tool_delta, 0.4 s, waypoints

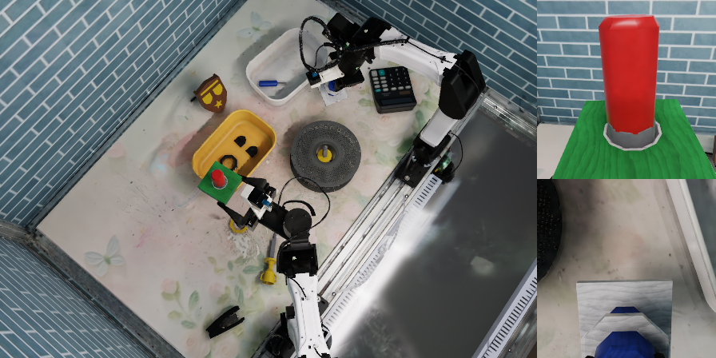R 189 1282 639, -23 97 -6, -37 -3 93, 32. L -81 1100 282, -85 0 53, 53 -2 84, 72. Camera 1417, 0 96 27, 100 0 0

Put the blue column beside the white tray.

R470503531503502500468 L500500500500500500459
